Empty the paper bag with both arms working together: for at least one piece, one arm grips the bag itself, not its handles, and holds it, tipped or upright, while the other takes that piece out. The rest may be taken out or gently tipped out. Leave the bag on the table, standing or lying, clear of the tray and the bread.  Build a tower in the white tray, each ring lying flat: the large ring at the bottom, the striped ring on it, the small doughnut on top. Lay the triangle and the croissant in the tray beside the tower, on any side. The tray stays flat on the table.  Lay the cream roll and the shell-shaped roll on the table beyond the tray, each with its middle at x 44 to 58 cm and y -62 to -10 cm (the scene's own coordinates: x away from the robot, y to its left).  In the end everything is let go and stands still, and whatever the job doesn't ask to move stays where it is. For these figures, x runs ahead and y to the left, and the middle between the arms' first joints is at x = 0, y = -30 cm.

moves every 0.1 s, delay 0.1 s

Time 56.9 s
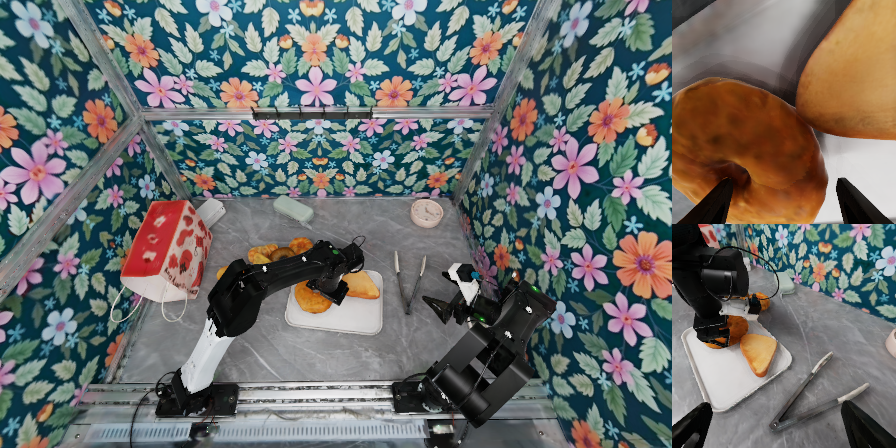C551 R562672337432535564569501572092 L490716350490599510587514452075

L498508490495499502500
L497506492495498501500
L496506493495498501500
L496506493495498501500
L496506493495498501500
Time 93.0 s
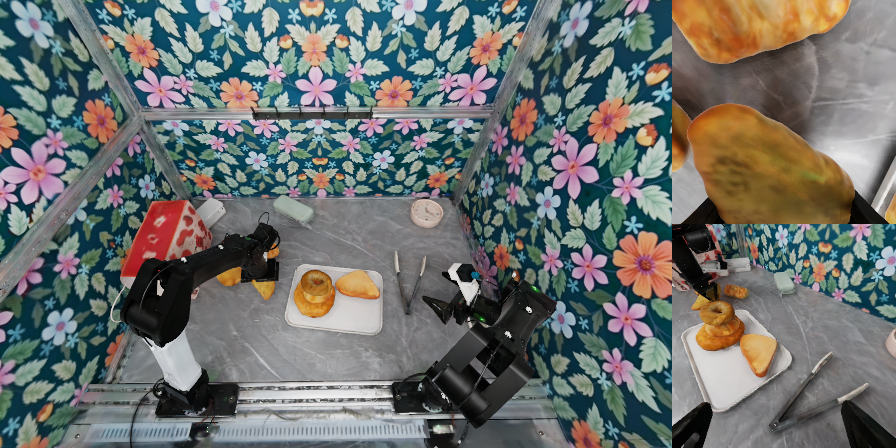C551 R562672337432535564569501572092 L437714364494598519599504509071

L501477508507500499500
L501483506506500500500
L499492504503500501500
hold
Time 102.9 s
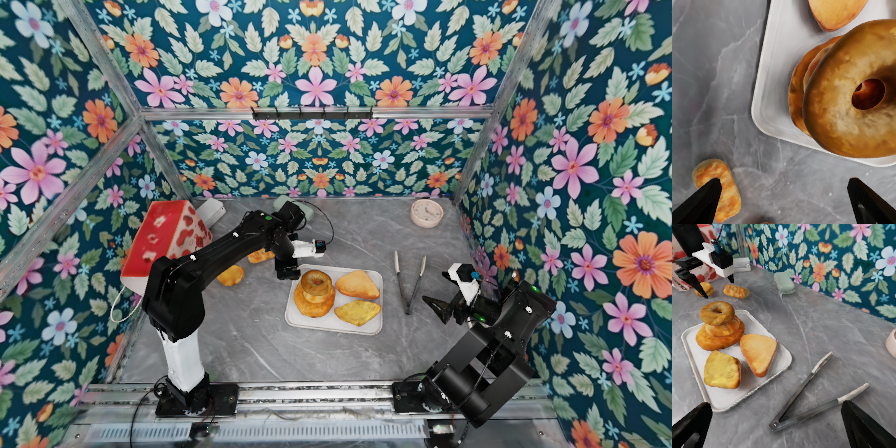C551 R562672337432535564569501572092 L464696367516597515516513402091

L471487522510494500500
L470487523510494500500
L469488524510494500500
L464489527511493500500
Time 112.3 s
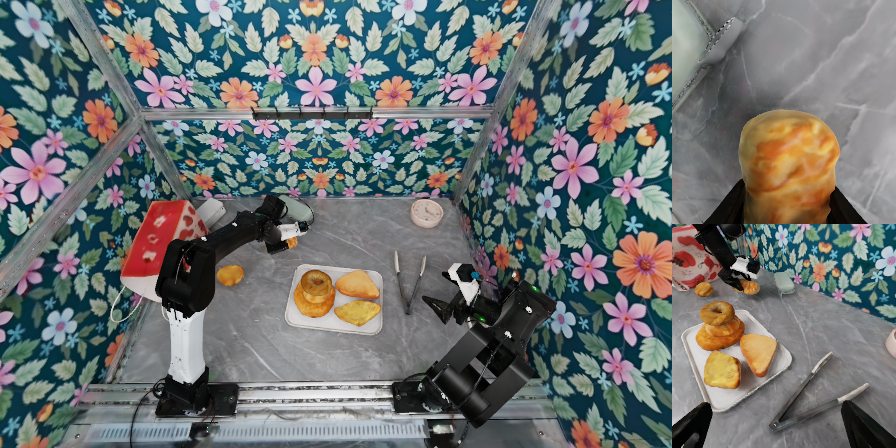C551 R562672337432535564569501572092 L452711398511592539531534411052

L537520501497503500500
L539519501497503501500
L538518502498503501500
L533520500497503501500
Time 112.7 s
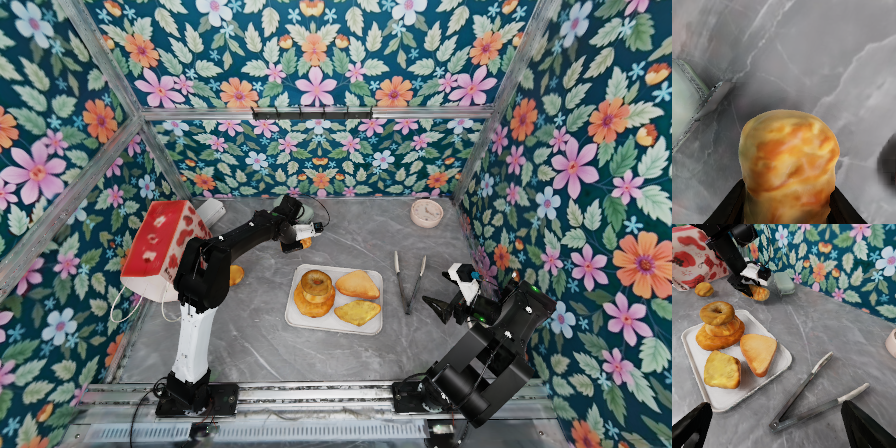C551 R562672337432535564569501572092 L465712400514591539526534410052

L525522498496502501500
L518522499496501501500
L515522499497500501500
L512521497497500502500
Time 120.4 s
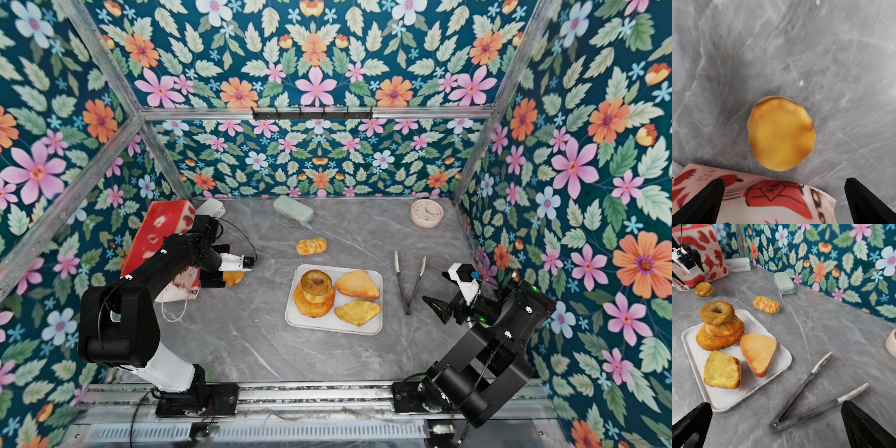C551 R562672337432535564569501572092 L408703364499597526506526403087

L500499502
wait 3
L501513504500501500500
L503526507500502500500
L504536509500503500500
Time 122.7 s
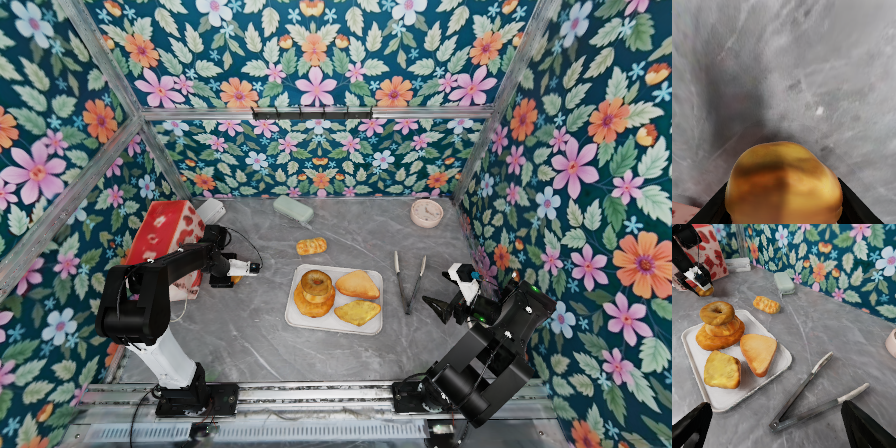C551 R562672337432535564569501572092 L408719369499596527503527404065

L501501499499500500490
L501500499499500500490
L501500499500500500495
L501500499500500500495
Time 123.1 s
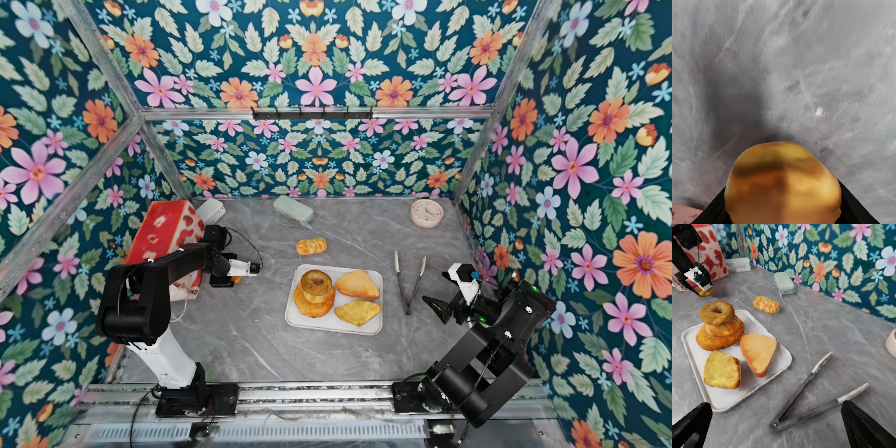C551 R562672337432535564569501572092 L408719369500596527503527404063

L506491504500500500495
L511482508500500500505
L515474513
L515469517
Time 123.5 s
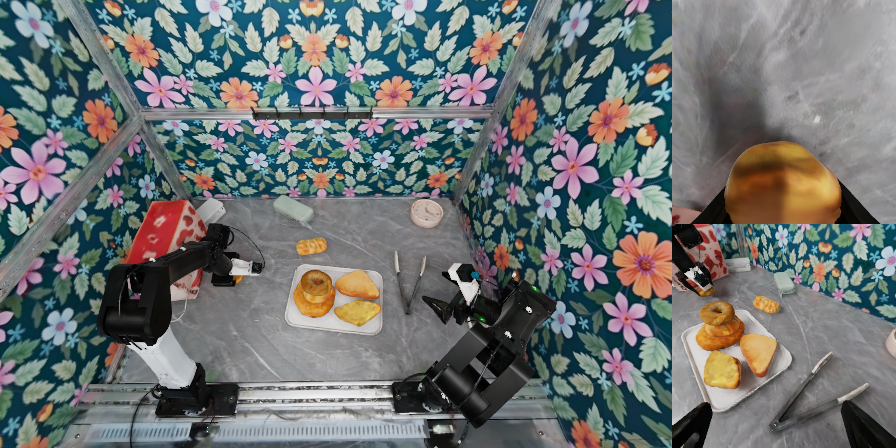C551 R562672337432535564569501572092 L412717371501597526500526403063

L508477511500497500500
L501487504499496501500
L496495499498496501500
L495496500499497501500
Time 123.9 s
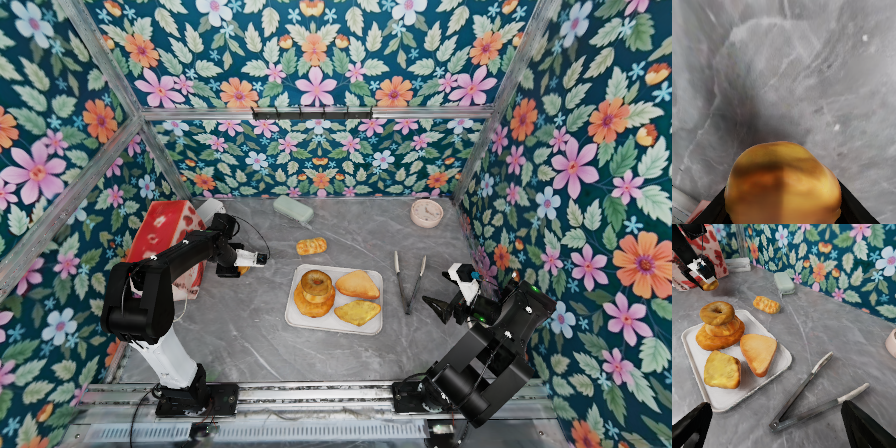C551 R562672337432535564569501572092 L415712373501597526501526403063

L496494503501497501500
L496493505502497501500
L496493505502497501500
L497494504
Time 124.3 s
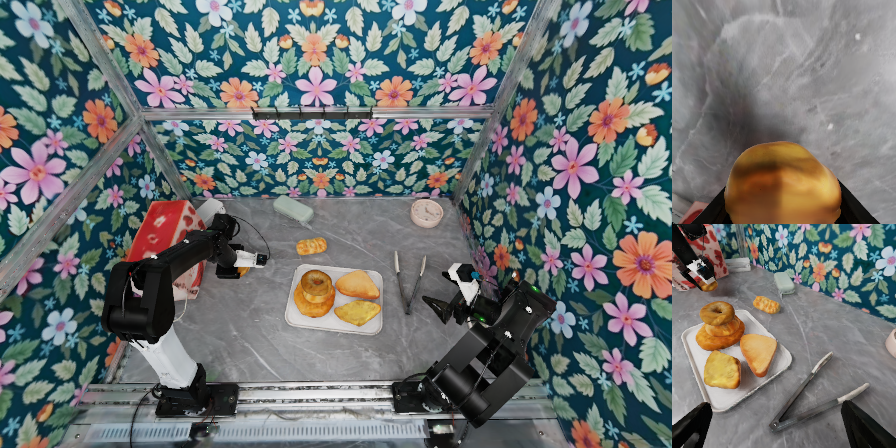C551 R562672337432535564569501572092 L415712373500597525502525403063

L497496502
L498498501
L499498500
hold
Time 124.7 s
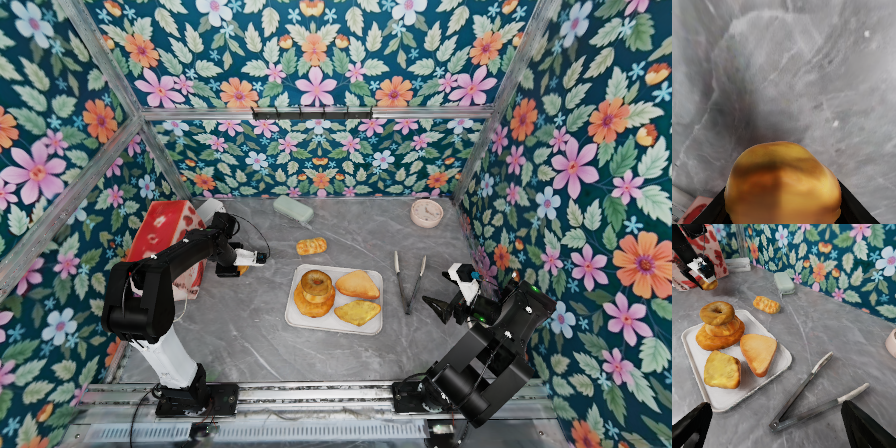C551 R562672337432535564569501572092 L414711374500597526503526403063

L500498501
hold
hold
hold
L501498501
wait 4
L512500509500502500500
L523501519500504500500
L530504526500505500500
L535513526498505500500
L533518522496505501500
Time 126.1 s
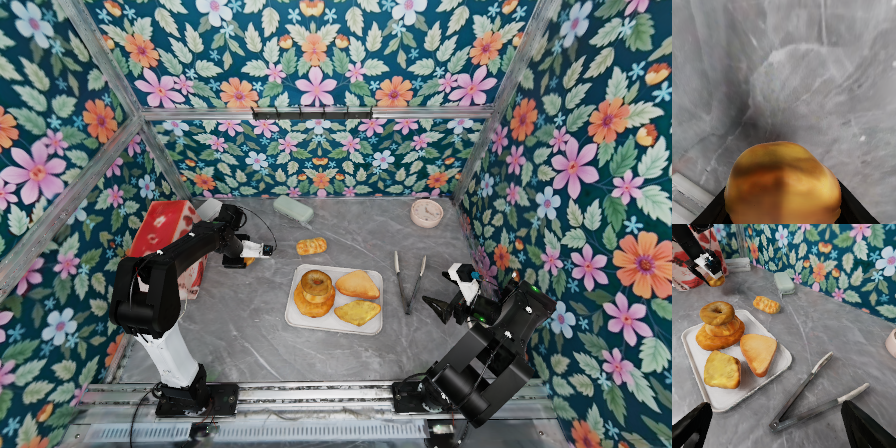C551 R562672337432535564569501572092 L422708382502595530498530405063

L531517521496504501500
L531515522496504501500
L532515523496504501500
L531516522496504501500
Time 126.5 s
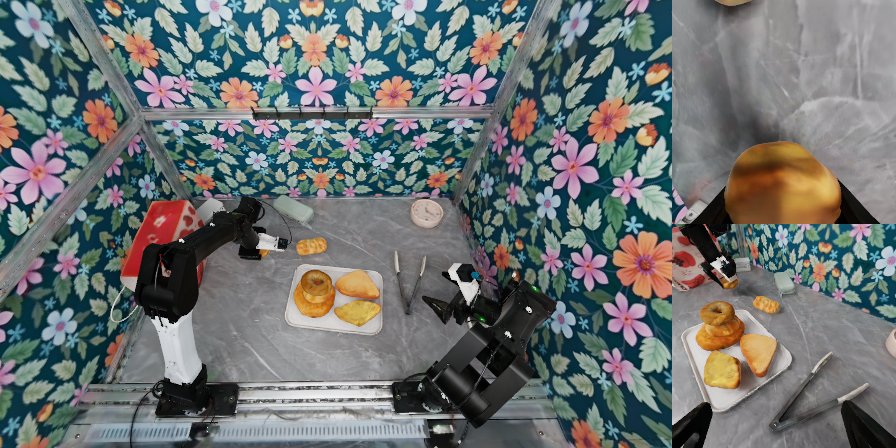C551 R562672337432535564569501572092 L433709392504595530492530405063

L528518517496504502500
L522519512495503502500
L517519508495503502500
L514519507495502502500
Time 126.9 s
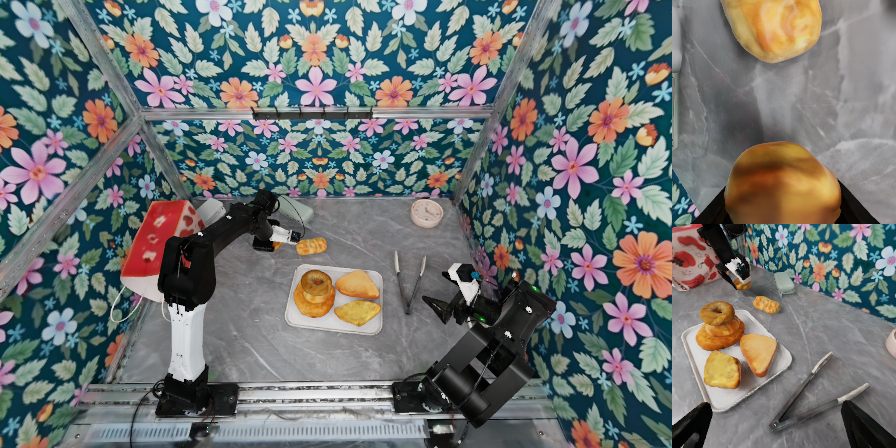C551 R562672337432535564569501572092 L442711400505595529488530405063

L511519504496502502500
L508518500496501502500
L504520497496501502500
L502521497496500501500
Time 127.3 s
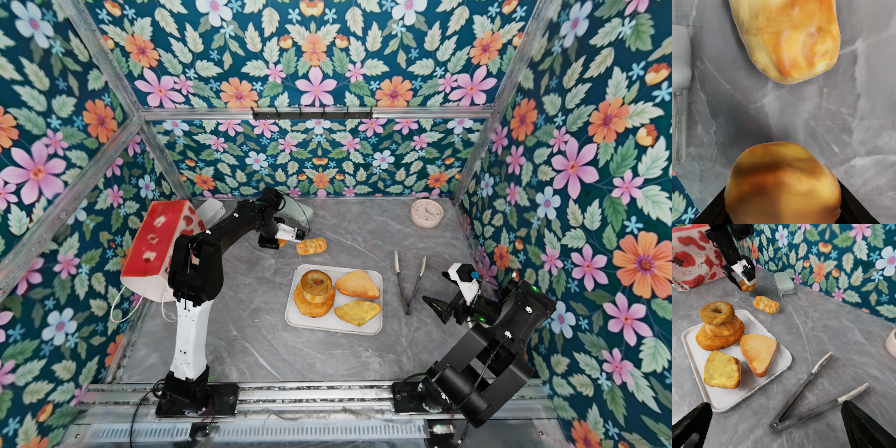C551 R562672337432535564569501572092 L444712401505596529486529405063

L502523498497500501500
L502525498497500501500
L502527499497500501500
L502527498497500501500
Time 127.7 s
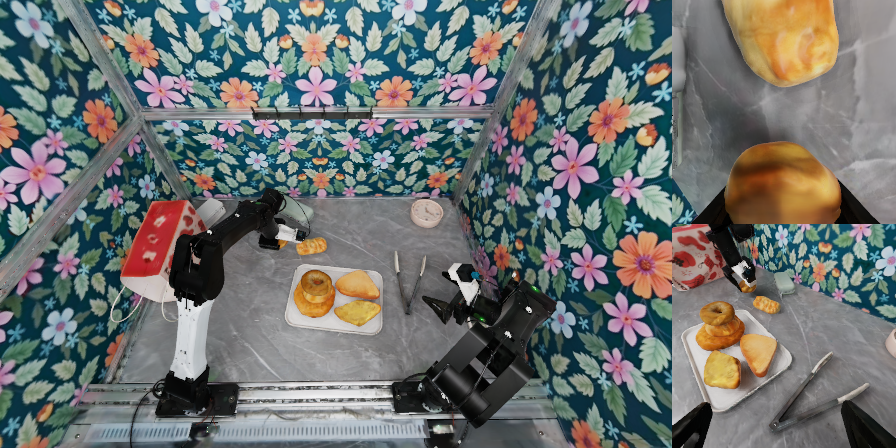C551 R562672337432535564569501572092 L444713402505596528486529405063

L502526498497500501500
L502523497497500501500
L502522496497500501522
L501522496497500501522
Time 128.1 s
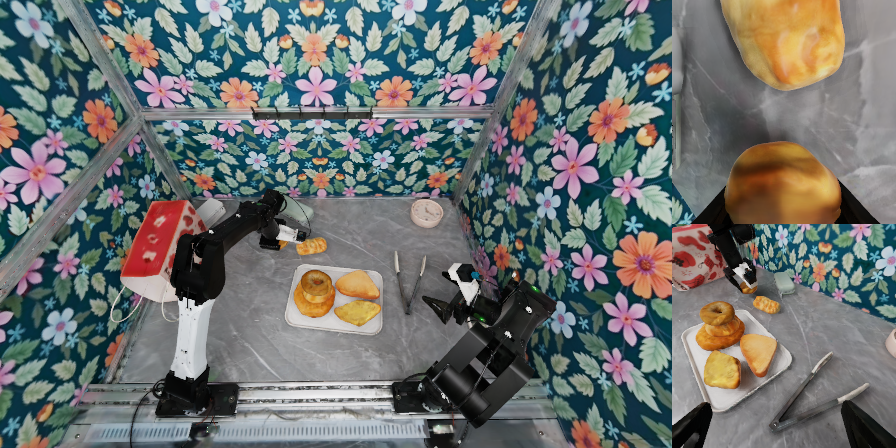C551 R562672337432535564569501572092 L444714402505596528486529405070

L501521496497500501514
L501520495496500501500
L500514495497500501500
L500506497
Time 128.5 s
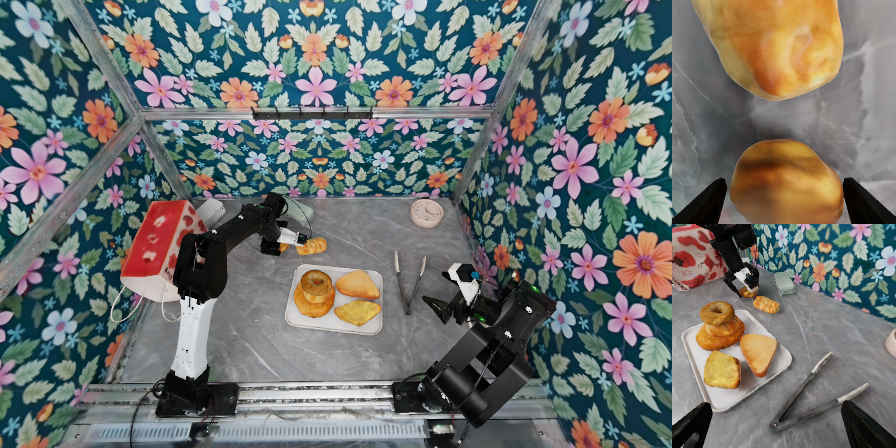C551 R562672337432535564569501572092 L445720401504597526486526404084

hold
L500497501
L500496501
L500497501
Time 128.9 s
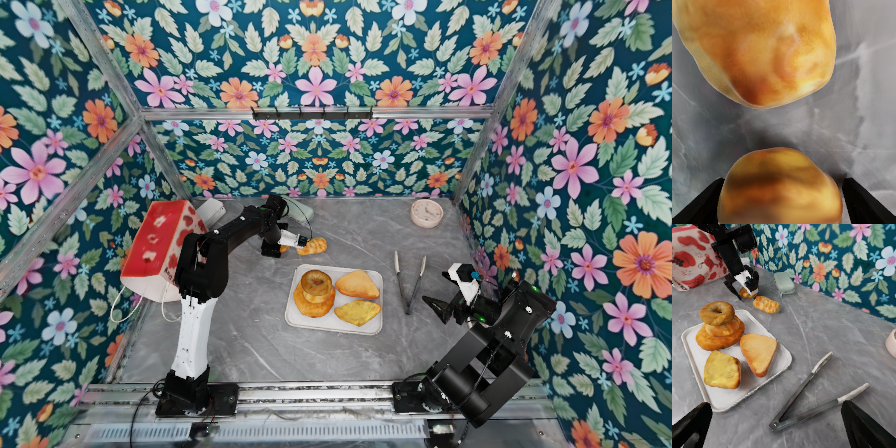C551 R562672337432535564569501572092 L445720401504597525486525404084

L500497501
L500497501
L500497501
L500497501
L500497501
L500497501
L500497501
L500497501
L500497501
L500480500
L500464501
L499444499504500499508
L496431496507500498508
L484430481509500497505
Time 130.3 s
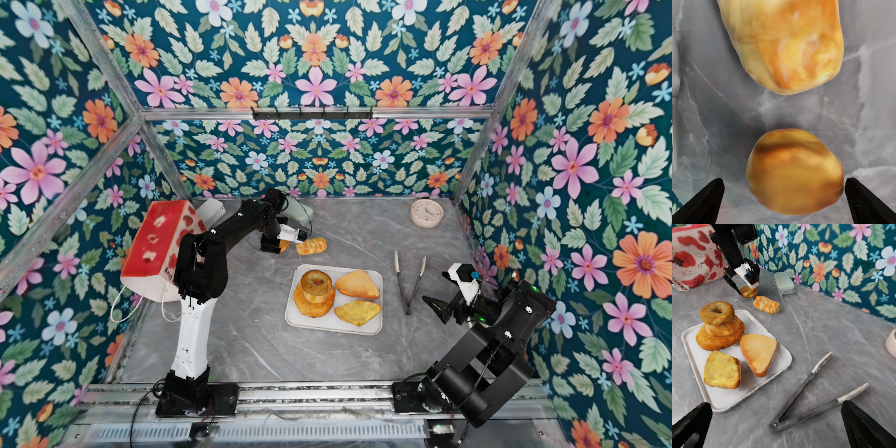C551 R562672337432535564569501572092 L445710401504596527486527405091

L475430474511500497500
L466437465511501497500
L462445466511501496500
L473467480508501497500
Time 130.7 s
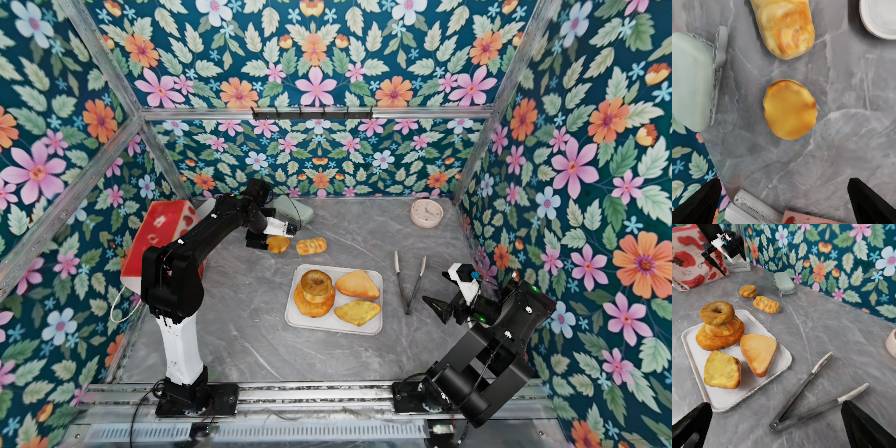C551 R562672337432535564569501572092 L437688391506593537488538408092

L488485492505502498500
L500499501502503499500
L502507501500503499500
L502507501500503499500
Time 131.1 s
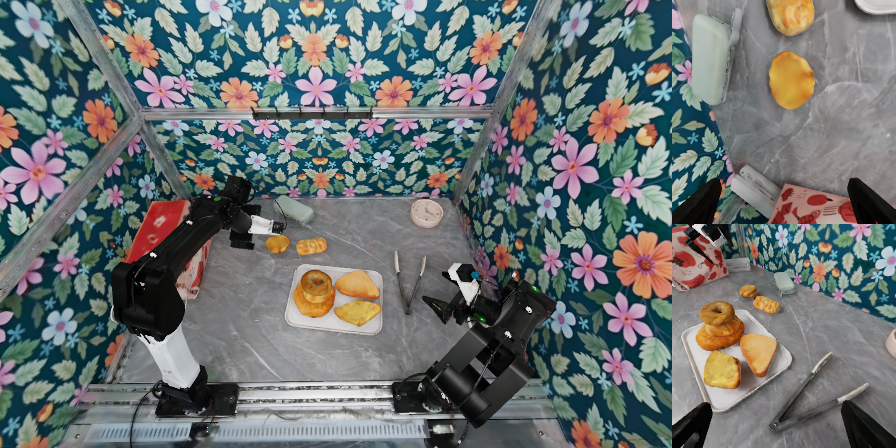C551 R562672337432535564569501572092 L432682389507591542489542410092

L502507501
L502505501
L502502501
hold
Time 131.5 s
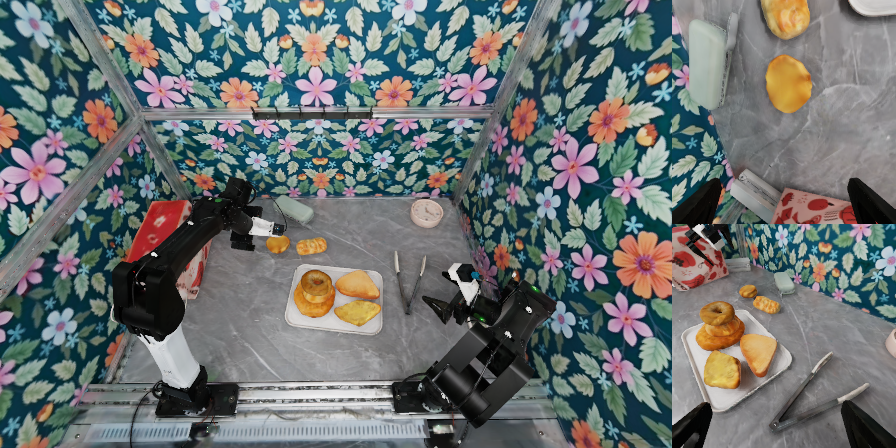C551 R562672337432535564569501572092 L433684389508591541487542410092

hold
hold
hold
hold
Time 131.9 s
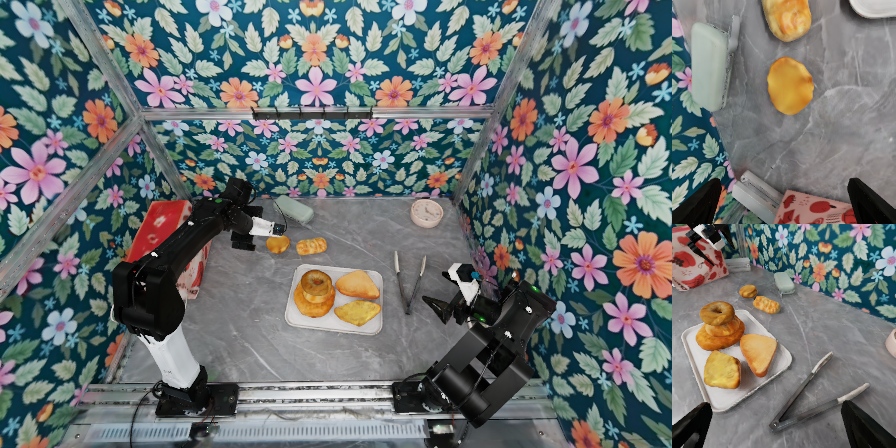C551 R562672337432535564569501572092 L433684389509590542487543410092

hold
hold
hold
hold
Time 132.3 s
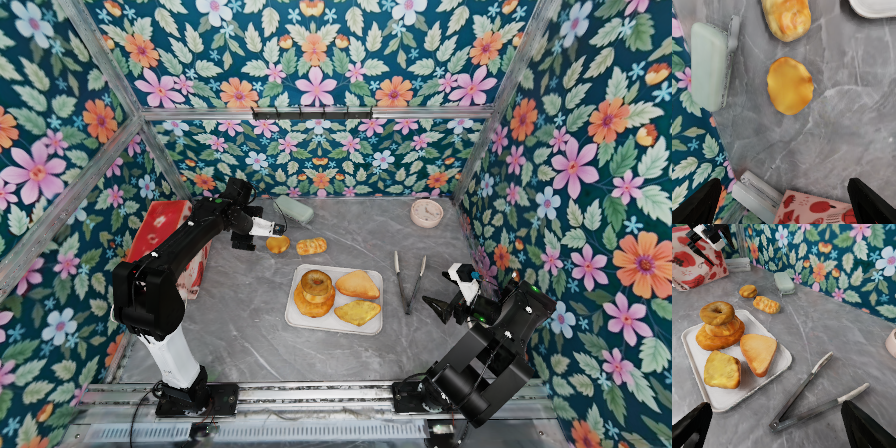C551 R562672337432535564569501572092 L433684389509590542487543410092

hold
hold
hold
hold
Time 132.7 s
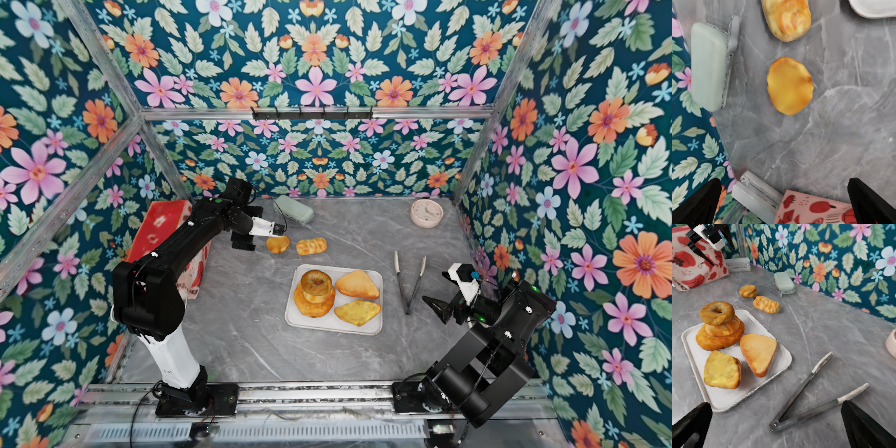C551 R562672337432535564569501572092 L433684389509590542487543410092

hold
hold
hold
hold
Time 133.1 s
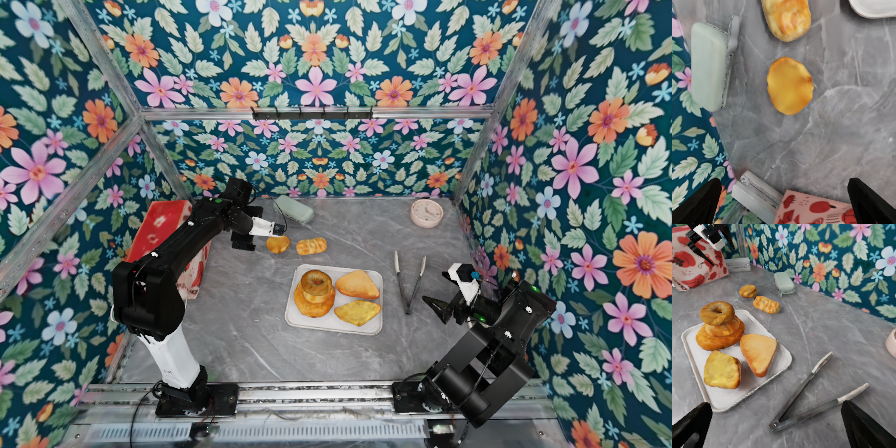C551 R562672337432535564569501572092 L433684389509590542487543410092

done
